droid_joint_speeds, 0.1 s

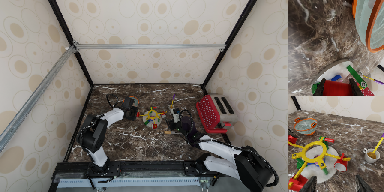R joints 32 64 19 22 4 5, 297 -129 135, 81 44 -39, 45 -89 -7, 60. L joints -23 99 58 -16 12 -94, 366 106 69, 41 -40 -82, 80 -28 53, 34. Camera -120 66 885, 63 -2 -77, -2 -100 1

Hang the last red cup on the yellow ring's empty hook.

[0.00, 0.00, 0.00, 0.00, 0.00, 0.00, 0.35, 0.00, 0.01, -0.19, 0.39, 0.15, -0.15, 0.71]
